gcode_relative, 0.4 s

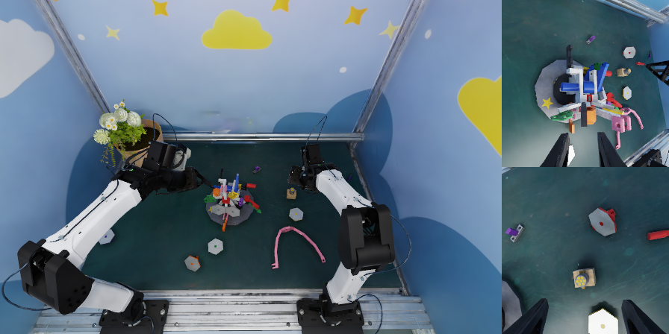R 428 -255 135, 52 3 -86, -27 -95 -19, 68. L 347 117 243, 48 -48 -74, -11 -86 49, 28. Camera -122 -54 889, 63 0 -77, 0 -100 0

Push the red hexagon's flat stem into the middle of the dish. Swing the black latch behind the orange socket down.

T1 G91 G1 X28.1 Y-3.2 Z-19.5 A6.0 B-5.3 C-25.8 S67.7
T2 G91 G1 X0.4 Y-0.2 Z0.1 A0.0 B0.0 C0.0 S27.2
